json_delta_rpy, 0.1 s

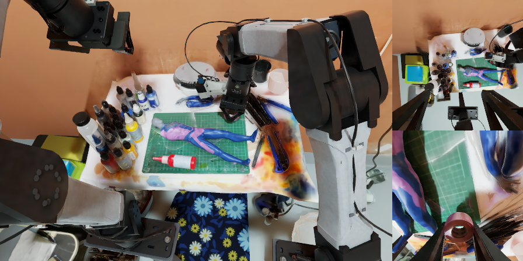R 363 10 46, -4 10 -99, 99 -14 -6, 45. L 273 256 319, 46 0 -89, 1 -100 1, 92. Camera -79 -3 569, 57 17 -81, 17 -98 -9

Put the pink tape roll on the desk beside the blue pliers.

{"right": {"position": {"x": 0.1, "y": 0.2, "z": 0.4}, "grip": 0.37}}
